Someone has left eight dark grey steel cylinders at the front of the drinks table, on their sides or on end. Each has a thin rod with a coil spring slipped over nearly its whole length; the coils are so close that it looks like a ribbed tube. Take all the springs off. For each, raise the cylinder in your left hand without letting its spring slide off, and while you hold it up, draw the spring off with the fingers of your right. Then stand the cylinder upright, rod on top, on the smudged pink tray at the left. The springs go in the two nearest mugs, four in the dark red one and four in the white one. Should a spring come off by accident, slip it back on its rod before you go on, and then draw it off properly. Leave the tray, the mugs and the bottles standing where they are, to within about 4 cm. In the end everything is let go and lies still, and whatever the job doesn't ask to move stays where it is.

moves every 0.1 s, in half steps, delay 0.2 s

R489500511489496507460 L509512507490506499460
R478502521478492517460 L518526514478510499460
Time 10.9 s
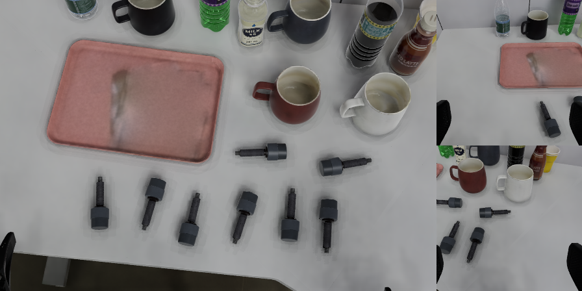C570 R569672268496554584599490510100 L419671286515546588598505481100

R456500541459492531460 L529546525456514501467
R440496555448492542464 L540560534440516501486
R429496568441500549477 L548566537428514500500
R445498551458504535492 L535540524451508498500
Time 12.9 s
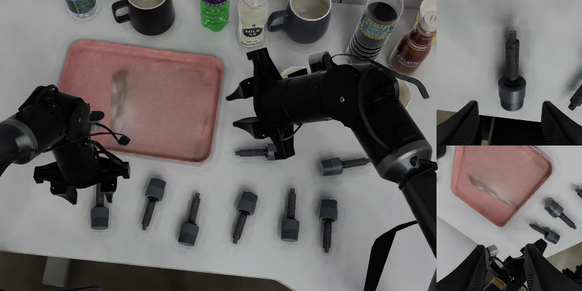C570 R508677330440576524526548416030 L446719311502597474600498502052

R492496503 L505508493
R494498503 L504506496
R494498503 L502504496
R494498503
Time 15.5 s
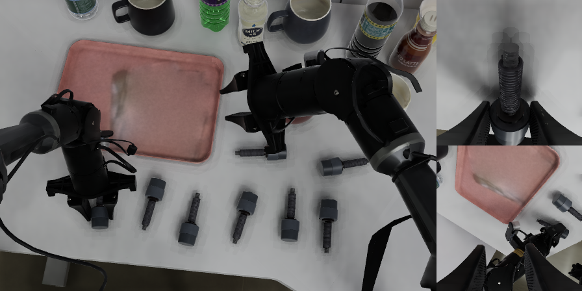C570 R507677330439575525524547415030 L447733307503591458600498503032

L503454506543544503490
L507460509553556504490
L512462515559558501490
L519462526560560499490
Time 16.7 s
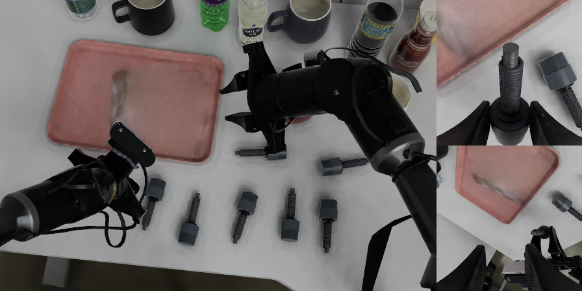C570 R507677330439575525524547415030 L462716321513590541566522429032

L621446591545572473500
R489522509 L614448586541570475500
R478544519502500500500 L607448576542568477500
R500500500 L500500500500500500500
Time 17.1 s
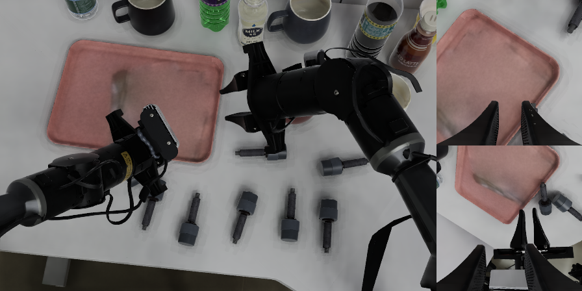C570 R507677331439575525524547415030 L480709336545573551540534415018

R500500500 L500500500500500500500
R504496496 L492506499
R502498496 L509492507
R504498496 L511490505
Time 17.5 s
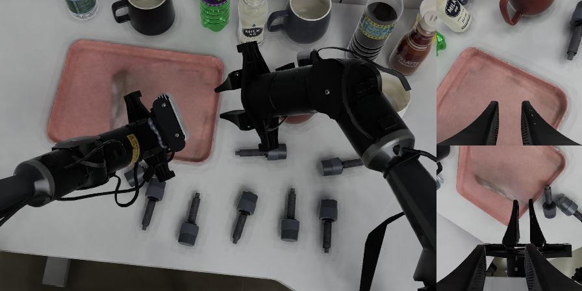C570 R505680332439575526524549416030 L482708338550570550534537414018

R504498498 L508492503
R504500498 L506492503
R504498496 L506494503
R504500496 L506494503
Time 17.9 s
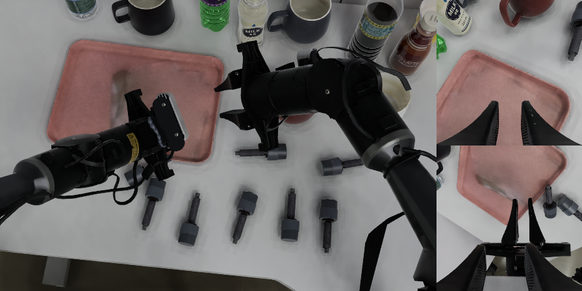C570 R505679333439575526524549416030 L483708339551570550533538413018

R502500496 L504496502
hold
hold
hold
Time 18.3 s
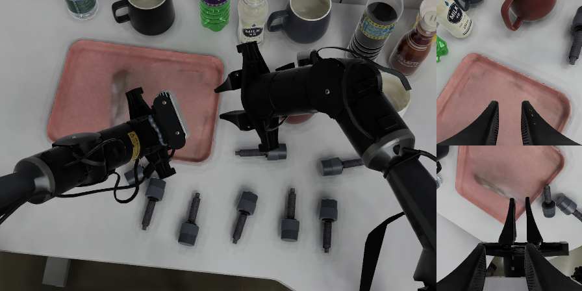C570 R505680332439575525524548416030 L484707339552569550533538414018

hold
R509486493 L497502494505508509520
R514476484498500500500 L494506487510516519520
R512478485 L489508477520530534510
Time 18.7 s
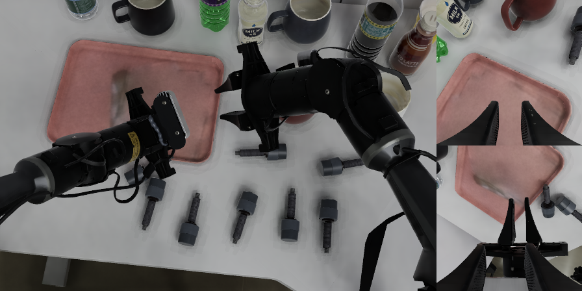C570 R505679332439575525524548415030 L484707339552569550532538413027

R509486491 L482512468527540545500
R506494499 L473512461530548553500
R504498502 L469510455533552557500
R504498502 L469510455535550556500
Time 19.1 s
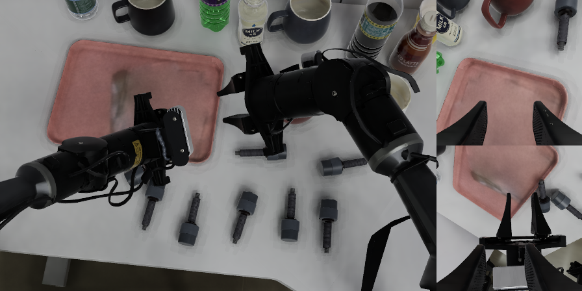C570 R506677329439575524525547415030 L484709334549573548505553415037

R504498502 L474504469521536542500
L472504469517536542500
L470506463517544546500
L466508452522554554500
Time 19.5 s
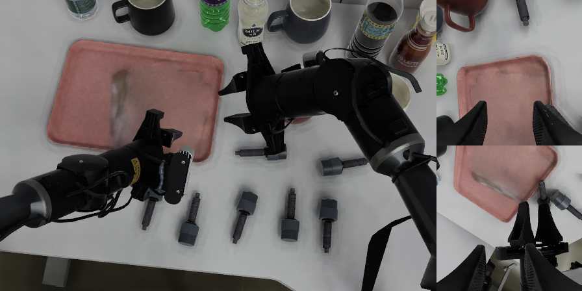C570 R507676330439575524524547415030 L482709329543576549471562428037

L468512447522558556500
L466514450523560558500
L467516455523560558500
L467516457521562558500
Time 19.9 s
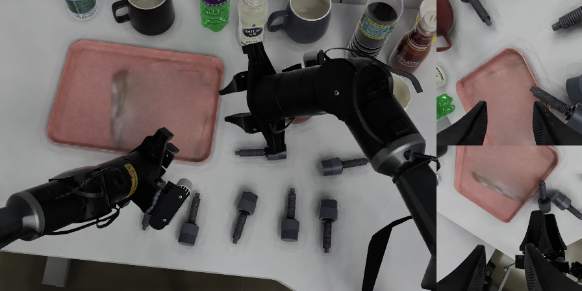C570 R507676330439575524524547415030 L479710321536581546434557451037

L467520461517562558500
L468522463517562558500
L470526469513562559500
L473530473509560559500
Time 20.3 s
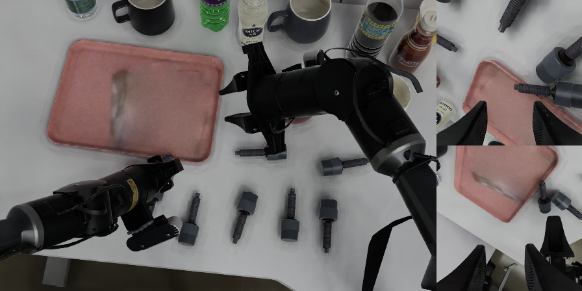C570 R507676330439575524524547415030 L476712315527586544408536486037

L476536483505558560500
L479538490503554558500
L484544498501536542500
L486550502499520528500
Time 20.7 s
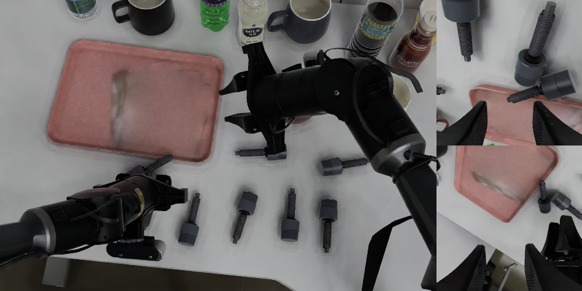C570 R507676330439575524524547415030 L475717312516590541402508520037

L488536501498508516500
L492518501499504508500
L492506501
L494504501
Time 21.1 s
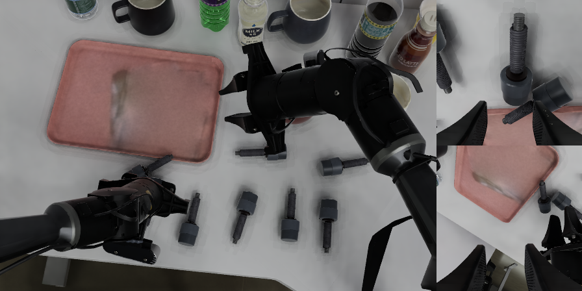C570 R507676330439575524524547415030 L474723312509592539404498528037

L492504501
L492504501
L492504499
L494504499
L494502499
L487516493502500504505
L481530488504500504505
L485542490
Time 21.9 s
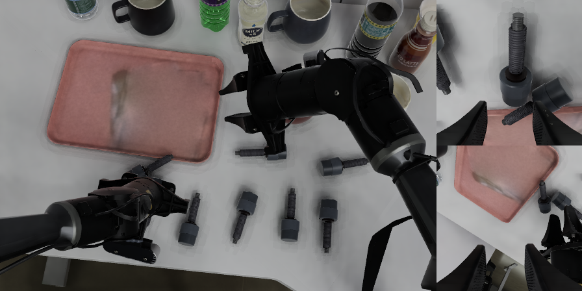C570 R507676330439575524524547415030 L473723312509592539404497529039

L498546496
L506542501
L506536501
L502524500500500498476
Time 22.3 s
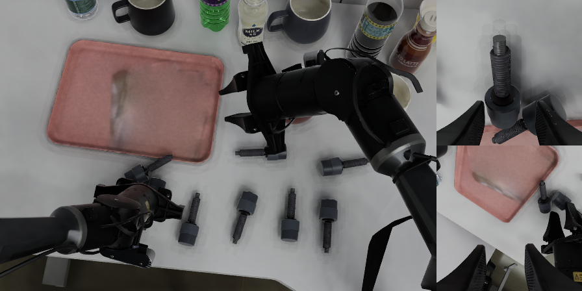C570 R507676330439575524524547415030 L471730312507591541404495529041

L500512498500498498476
L498504498498498498487
L497504494498498500486
L497506494498498500486
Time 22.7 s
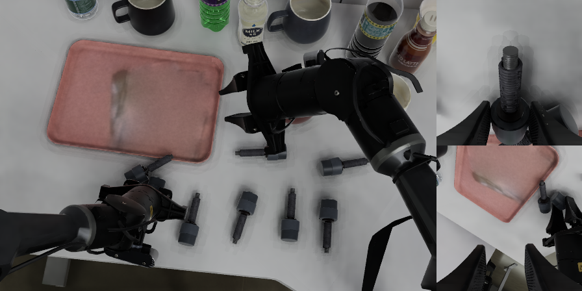C570 R507676330439575524524547415030 L472733313508590542404495529032

L497504494
L497504494
L498488496498496498490
L498470496497494494490
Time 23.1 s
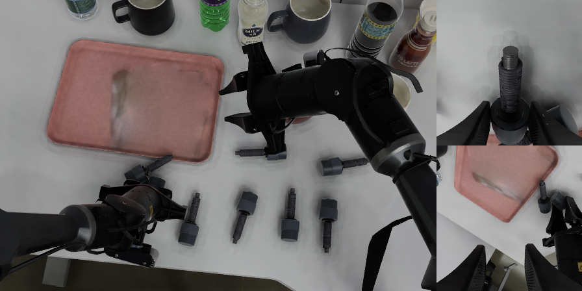C570 R507676330439575524524547415030 L472733313508590542404496529032

L502456502497478476490
L509442509499460456490
L519436522497446442490
L525436527495442436490
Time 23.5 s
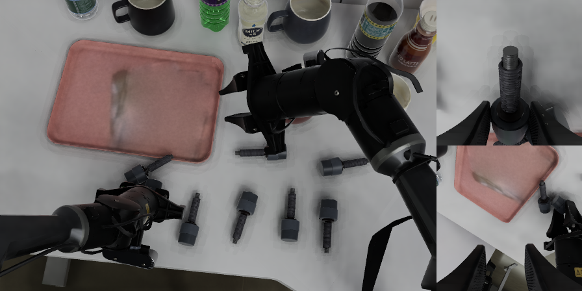C570 R507676330439575524524547415030 L471729312511591540402504518032

L532438537491442435490
L535440540488440433490
L539442546486440433490
L544440551484438433490
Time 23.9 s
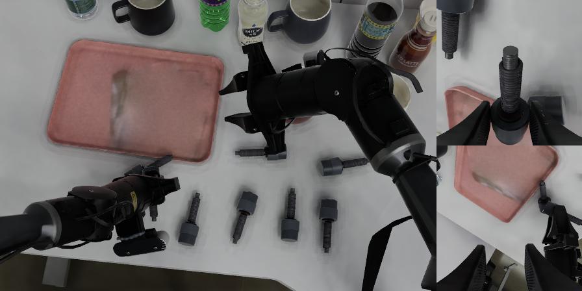C570 R507676330439575524524547415030 L473723316526587541408535483032

L551436561482442432490
L556434566480444432490
L556438566476444430490
L556442566472446431490
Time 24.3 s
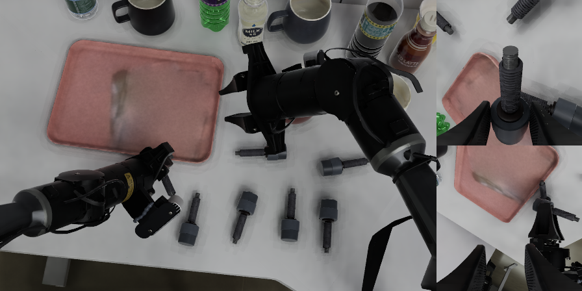C570 R507676330439575524524547415030 L478717324539581543436558449032

L556440566468448429490
L556438566468452429490
R489522509 L553436562468458431490
R478546521 L551436559468462433490
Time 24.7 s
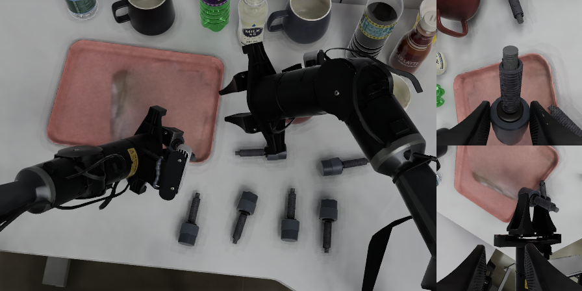C570 R507676330439575524524547415030 L484712334551573545479561424032

R471560525 L542440548474468445490
R467566528 L534446536481478456490
R472546517 L525456523491490473490
R479524508 L520462516498496484490
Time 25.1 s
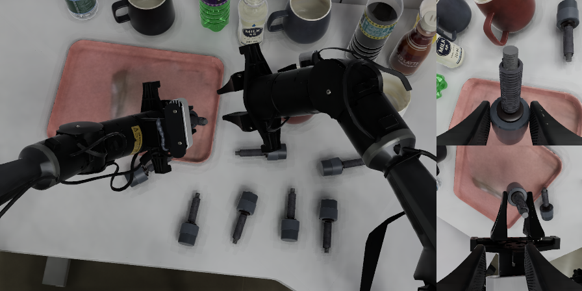C570 R505684333440576525524547415030 L488708342561565545512548413032

R486510504 L515464510505500489490
R488504501 L515466510507502491490
R488506499 L515466508507502491490
R488506499 L515466508505502491490
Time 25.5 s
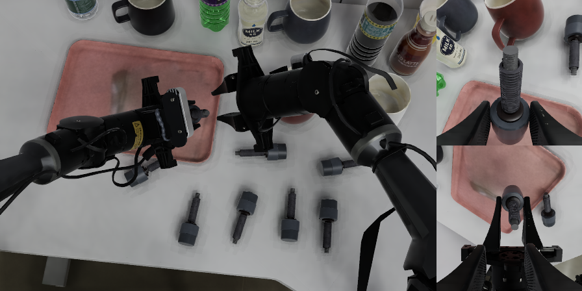C570 R504686334440576525524547415030 L489707343563564544516545412032

R490506501 L511470509505500493490
R494506501 L509476505503500494490
L504484502
L502488500
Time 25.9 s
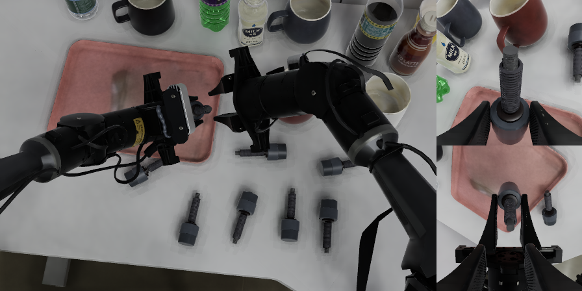C570 R503687334439575525524547415030 L490705344564562545517546413032

L500492502
L500496502
hold
hold
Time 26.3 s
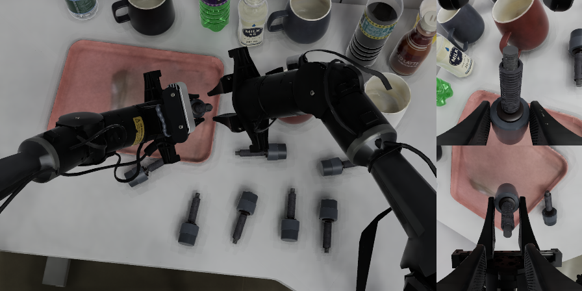C570 R502687334439575525524547415030 L491703344565561545517546413032

hold
R487520508
R475542513
R466556518
R466560520502502498500
R478538515
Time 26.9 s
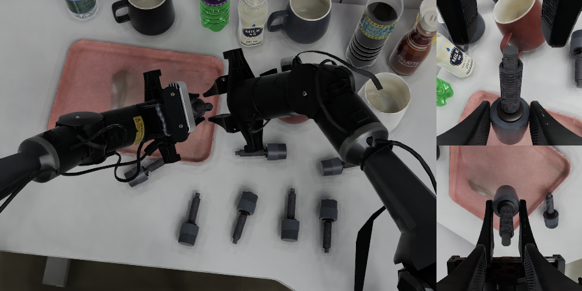C570 R499692336439575524524547415030 L491703344565561545518546413032

R491516507
R498502504500500500471
R502498502500500500471
R502498502500500500486
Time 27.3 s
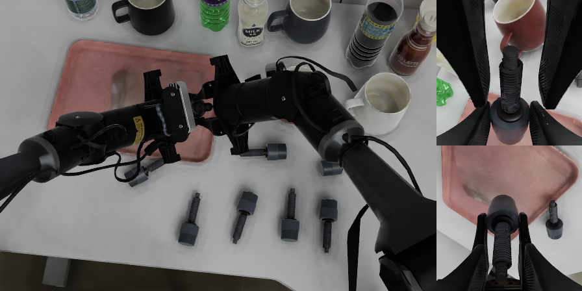C570 R496697337440576525524547415015 L491703344565561545517546413032

R502498500500500500488
R502498498500500500488
R502498498500500500488
R517472488
R534444480
R549414468504498498490
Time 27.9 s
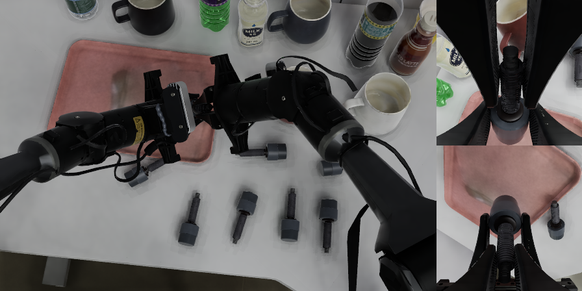C570 R496697337440575526524548415013 L491703344565561545517546413032

R560396463507498495490
R597430501513500476490 L483508512495490494490
R634470543520504460490 L467512524491480489490
R652520581518504446490 L437520545483464478490
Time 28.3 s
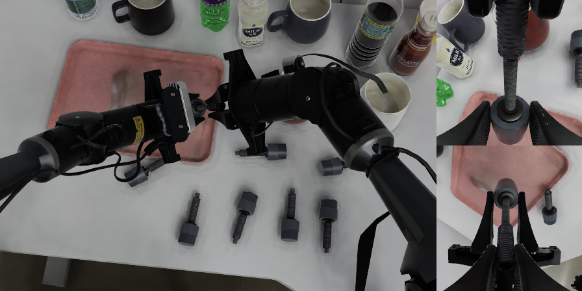C570 R504683332441576526527550418013 L491703344565560546518546413032

R654548599513504440490 L415532562476450470490
R636576597503500439490 L394538575478440464490
R621598589495496440490 L385540582480436462490
R585592559493494453490 L379540588488432463490
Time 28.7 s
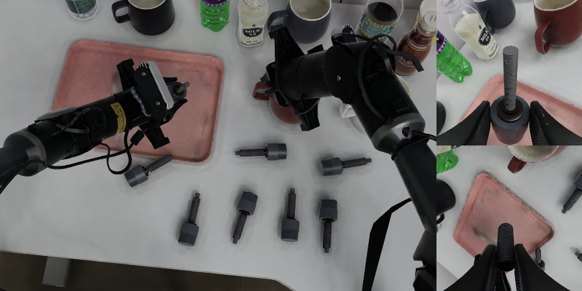C570 R528689347467588533541545420013 L477704355561555557548533418032

R554576536492494467490 L376538591492430465490
R528540517496496482490 L376542591498428466490
R514510513501498492490 L375544589503428470490
R509494509 L390554581507430475490
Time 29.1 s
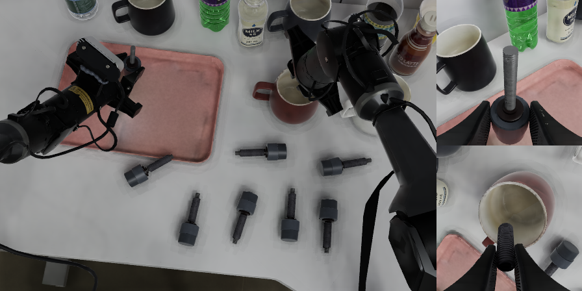C570 R538704353485595526552530420013 L456710370543548576582515444032

R507490509 L404560573510430479490
R507490509 L437560547507446487490
R507490509 L465558524504462496490
R505492506 L491538507502484500490
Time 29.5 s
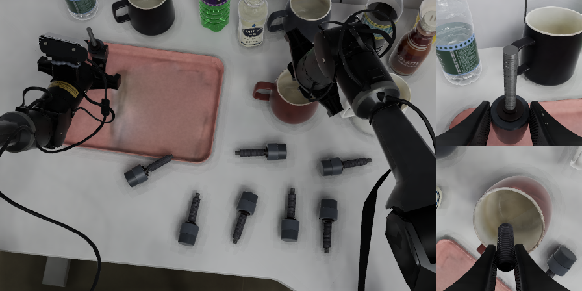C570 R538704354486595526552530420013 L439720381515542589598503482032

R504494504 L504518502502496502490
R504496502 L506506499
R502496502 L508502499
L508504499
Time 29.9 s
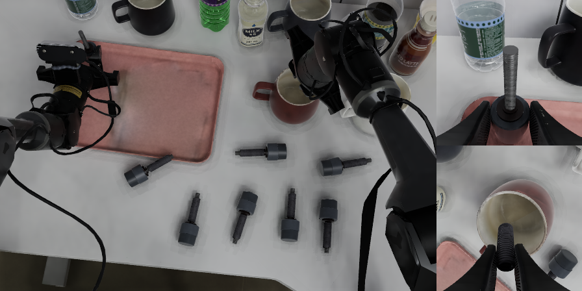C570 R539703354487595527553530420013 L438724382509542590599503489032

L508504499
L506504497
L502504498
hold
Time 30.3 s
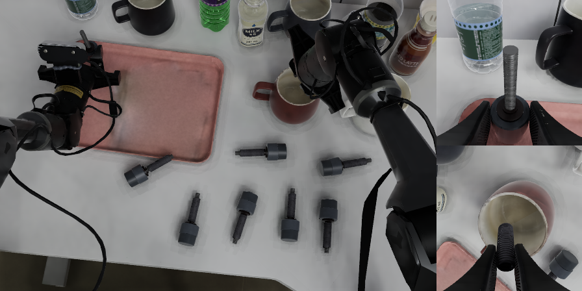C570 R539703354487595528552530420013 L438724382509541591599503489032

hold
hold
hold
hold
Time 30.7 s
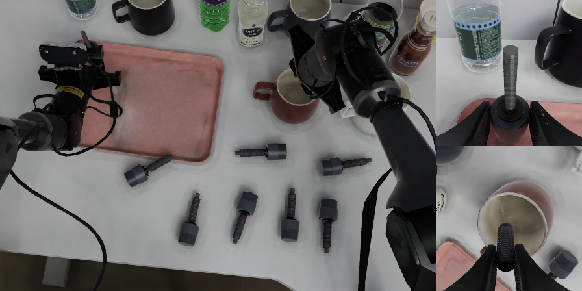C570 R539703354487595527552530420013 L438724382509541591599503489032

R497528508 L500512500498500502490
R492554515 L500522500496500502490
R491580523 L502526500494500501490
R489600525 L502522502
R490600521 L502512504498498498518
R492588517 L502508504498498500518
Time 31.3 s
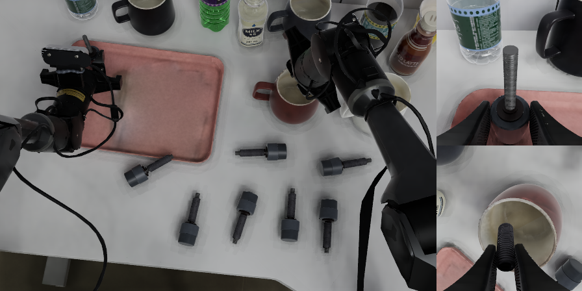C570 R538711358487595528553531421013 L438728382509543590599504488032

R493558511498500500514 L499490478496498500506
R496532504500500500508 L496476450496500500495
R498518500 L502460415482508502500
R496512500 L510450394470516503500
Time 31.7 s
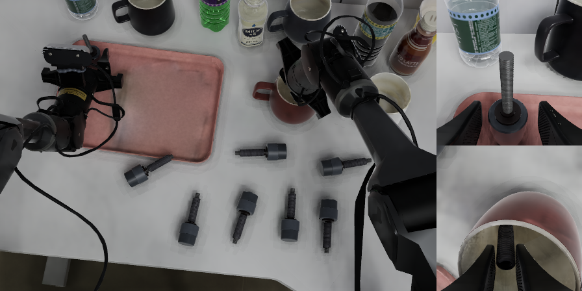C570 R537721359487595527553529420023 L439726380509542590599504489044

R499488492 L533462380453530509500
R502462484 L549480370439540515500
R498418468501504508500 L563498366432550526500
R497384454500506516500 L565506364429554532500
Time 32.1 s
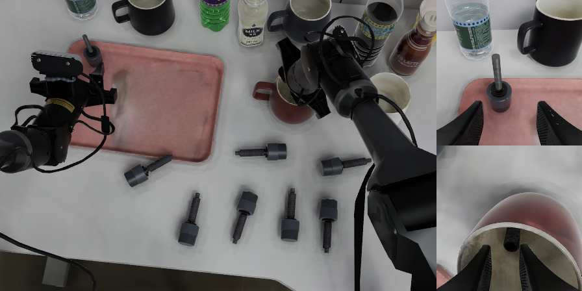C570 R537719360487595528553531421021 L443714365518556581597504476044

R464376434496508537508 L562510372432556538500
R436382419492510555508 L559508379434558540500
R407398408486506568505 L551512385435556544500
R391408406482502573500 L544514390437554549500
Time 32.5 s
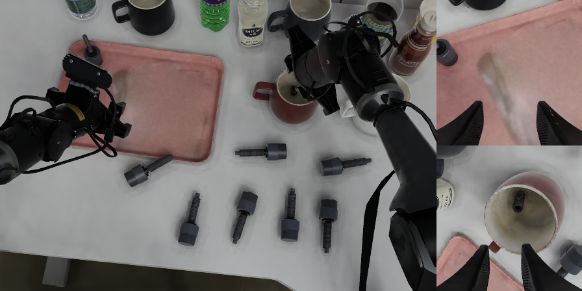C570 R534699352473591530544540419028 L455712347526583549583506445044

R389416408481496567500 L535520399438552555500
R393420412485492558500 L525532405439550561500
R415434429489492542500 L513544416441544565500
R433448443493490529500 L502552425443538565500
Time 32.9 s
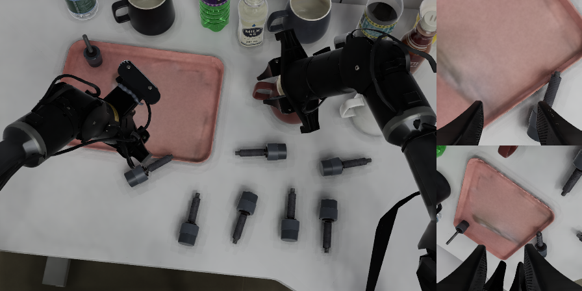C570 R518684339442578525526547415029 L466713335513598516561505421043

R457472463496492517500 L486560447458524551500
R477490476497494508500 L476562463470512536500
R486500483496496504500 L473542475482504520500
R488502485 L478520482487502514500
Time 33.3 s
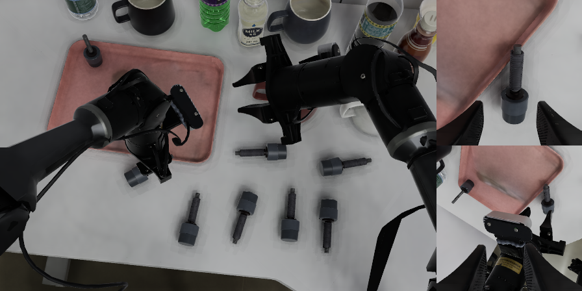C570 R511678333433571522524549416029 L469722328489599494546500411043

R488502487 L482506484491500509500
R488502487 L482504484491500509500
R491502489 L482504484491500509500
R495500493 L482504486491500509500
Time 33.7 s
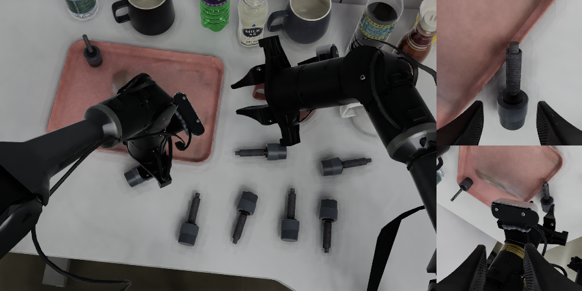C570 R510678333432570521524548416029 L468724327487599493545499411043

R498500496 L485502488493500509500
L489502491495500507500
L494500497
hold
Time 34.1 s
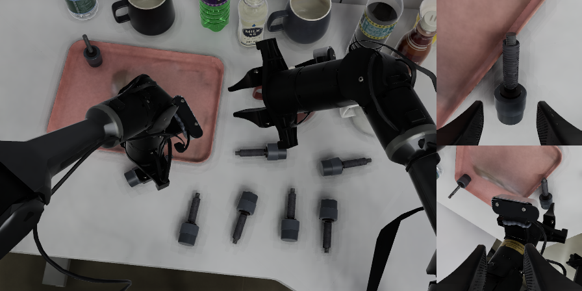C570 R510678332432570520524548415029 L466725326483598489545498411043

hold
hold
hold
hold
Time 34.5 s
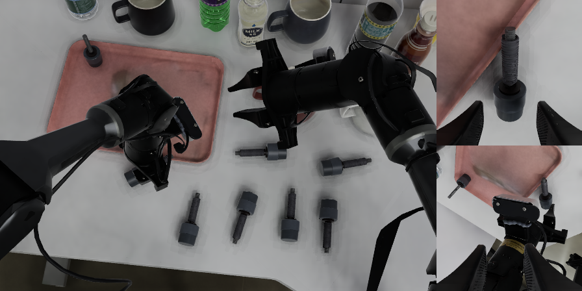C570 R510678332432570520524548415029 L466725326482598489545498411043

hold
L498510498
L498522498498500504500
L496532498497500506500
L496540498497502508500
L498536500499500506500
L502532502498500504500
L506520501500500502474
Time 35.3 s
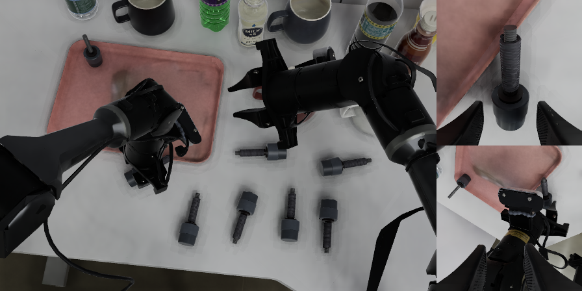C570 R510678332432570520524548415029 L464731325477596485544497410043

L508510503502500500474
L509502505504500498487
L508502503504500498487
L508502503504500498486
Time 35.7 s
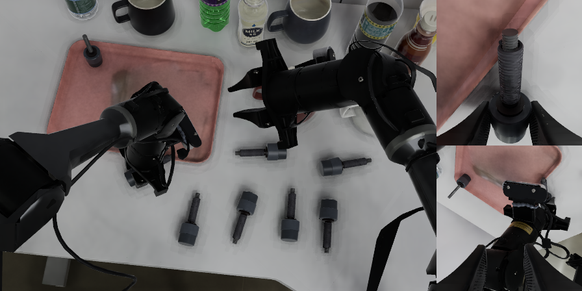C570 R510678332432570520524548415029 L464733325475596484544497410032

L508502503
L508502503
L506478503509504495490
L506452503515508492490
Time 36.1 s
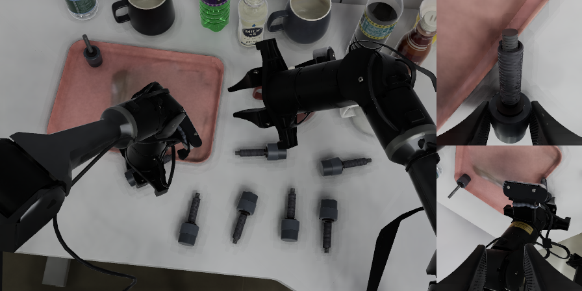C570 R510678332432570520524548415029 L464733325475596485544497410032

L513436511536518484490
L516424516554526480490
L527430525567534470490
L538438536570536462490
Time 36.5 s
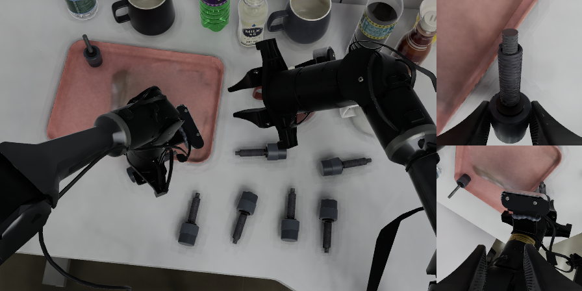C570 R510678332432570520524548415029 L466725325481598502537509407032

L549444543567536452490
L558444548562536445490
L570442550551538434490
L579438553540540427490
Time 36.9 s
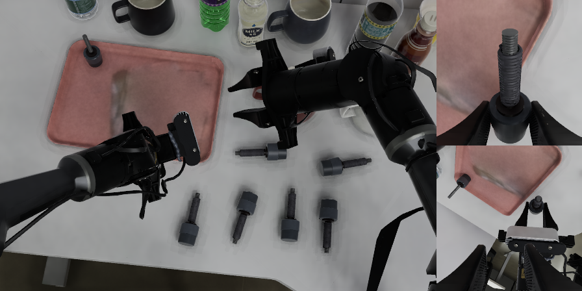C570 R510678332432570520524548415029 L472718330507592539523537410032

R481518506503506492500 L583432557532540424490
R459536511504510485500 L585426559528540424490
R456550519504510485500 L574432548519536441490
R465560530503510488500 L562442535513530456490
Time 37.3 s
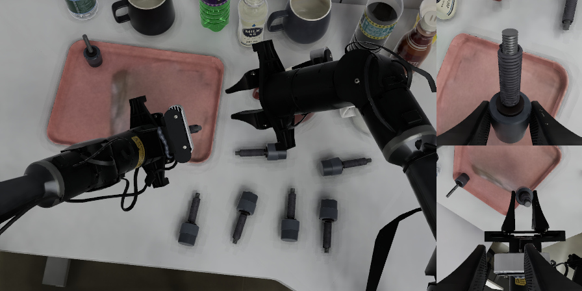C570 R506679331434572521525548416029 L484710340550571550521546414032

R483546528501508494500 L539456524509518473490
R495524523502506496500 L522466514506508483490
R500510516504506498500 L509476509503502490490
R502504514 L505480507503500494490
